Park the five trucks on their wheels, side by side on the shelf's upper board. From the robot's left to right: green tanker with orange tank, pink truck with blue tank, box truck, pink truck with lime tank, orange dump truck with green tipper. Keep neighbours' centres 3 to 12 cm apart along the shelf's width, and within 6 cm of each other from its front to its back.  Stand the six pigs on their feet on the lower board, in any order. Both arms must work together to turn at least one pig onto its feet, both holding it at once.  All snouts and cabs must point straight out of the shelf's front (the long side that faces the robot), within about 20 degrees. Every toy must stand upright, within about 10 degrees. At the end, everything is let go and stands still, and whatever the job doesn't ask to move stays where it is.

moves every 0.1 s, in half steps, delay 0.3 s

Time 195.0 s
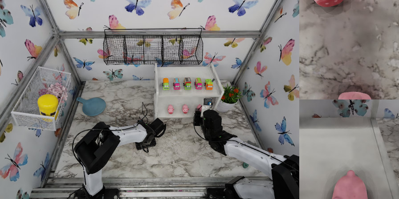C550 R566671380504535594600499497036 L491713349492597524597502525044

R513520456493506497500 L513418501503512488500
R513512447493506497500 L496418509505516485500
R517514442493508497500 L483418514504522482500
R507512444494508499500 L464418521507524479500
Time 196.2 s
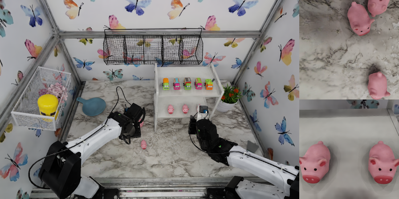C550 R555670367500536593600502499045 L477688353508595531599489508044

R433520479498502504500 L473452508523524488500
R433520479500502504500 L473456506522524490500
R434524475501500503500 L473456508524524491500
R436526472503500503500 L476456509526524492500
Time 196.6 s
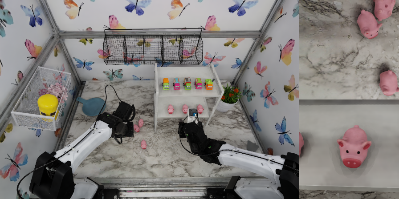C550 R544673364496538592600501504055 L470684353511593535599488502044

R437524470503500503500 L477458507527524492500
R438524466503500503500 L480456506528522495500
R440524462504500502500 L480456506528522495500
R440526458504500502500 L480456506528520497500
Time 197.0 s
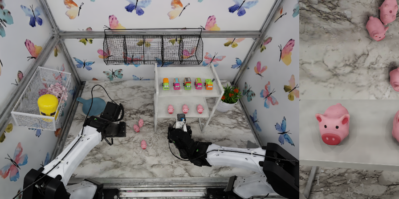C550 R531678360492539591600501509055 L462680353514590541599486495045

R442530454504498502500 L480458506529518498500
R445532451504498500500 L482460505529518500500
R449532451506498501500 L482460505530518500500
R451532448506498501500 L484458506530518500500
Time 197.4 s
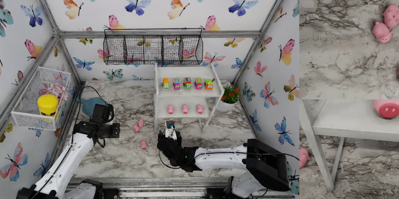C550 R517684353486539591599501515055 L455676352516586549599488488045

R455532445506498501500 L485458504530518502500
R460528447506500501500 L489460506530518502500
R477520463506502501500 L497464507526518501500
R487518470506504501500 L499468508524516500500
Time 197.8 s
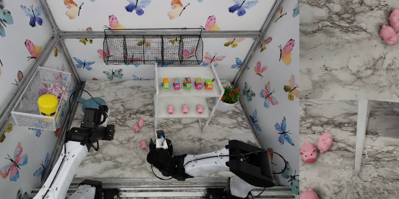C550 R506690344480539590598500521055 L450673350515581556598492484045

R492518473506504501500 L502468510522514501500
R491518470507502499500 L502468510522514501500
R491518470505502498500 L504468511522512501500
R497514477505502498500 L502470510521512498500
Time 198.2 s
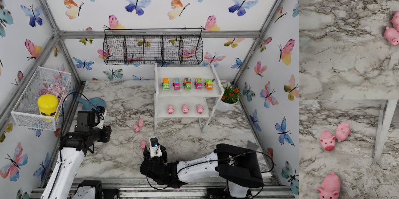C550 R501693339478537590597501524055 L447671349515579560598495481045

R499510482505504498500 L504472511521510498500
R503510484506504496500 L506472511519510497500
R505512485506504496500 L508472512519510497500
R505512485504502495500 L507470514519510497500
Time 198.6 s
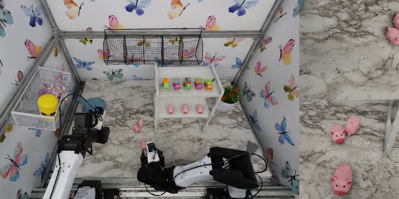C550 R498695335476536590597501526055 L445670348515577562598498479045

R505512485504502495500 L505470513519510497500
R506510487503504497500 L508472512519510497500
R509508491503504497500 L510472513519508497500
R511506494504504495500 L511474514517508497500
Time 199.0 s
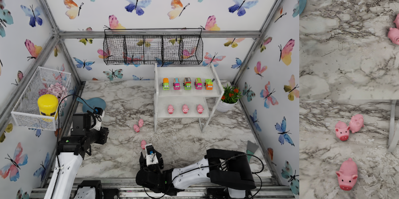C550 R496696333475536590596501527055 L444670348515576563598499478045

R514506498504504495500 L511474514517508497500
R514506498504504495500 L512474516517508497500
R514506498504504495500 L513474515515508496500
R514508498505504494500 L511476514514508498500
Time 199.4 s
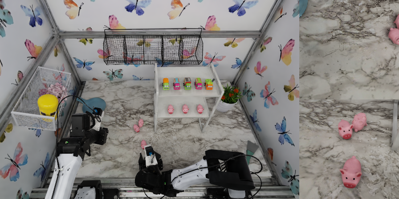C550 R496697332474536590596502527055 L444670348515576564598499478045

R512508497502502495500 L507482510510506498500
R512508499 L504488506505504498500
R509508500 L501494503
R509508500
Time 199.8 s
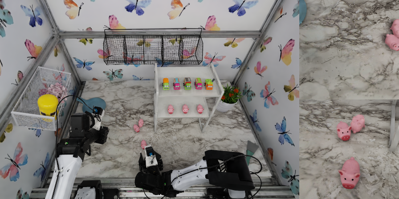C550 R496696332475534591597501526055 L445668349517572567597500476045

R506504501
R504502500
hold
hold
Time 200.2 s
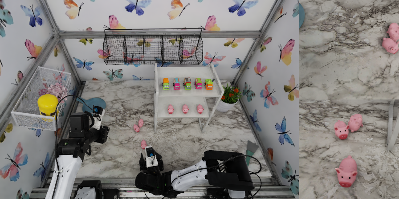C550 R497697332476534591597500526055 L446667350519571568597499474045

hold
hold
R495510506499506502500
R490522513499512502500
